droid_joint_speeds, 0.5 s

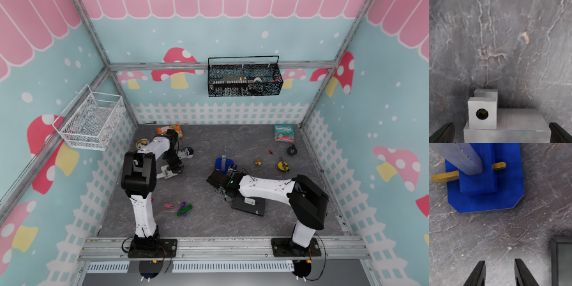R joints 59 103 67 -35 23 73, 255 -9 58, 48 6 -88, -26 -94 -20, 30. L joints -6 118 86 -55 4 55, 394 251 26, 5 -8 -100, -88 -48 -1, 87. Camera -125 46 876, 63 -1 -78, -1 -100 0

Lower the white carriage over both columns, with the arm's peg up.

[0.00, 0.00, 0.00, 0.00, 0.00, 0.00, 0.67, 0.01, 0.00, 0.00, 0.00, 0.00, 0.01, 0.07]
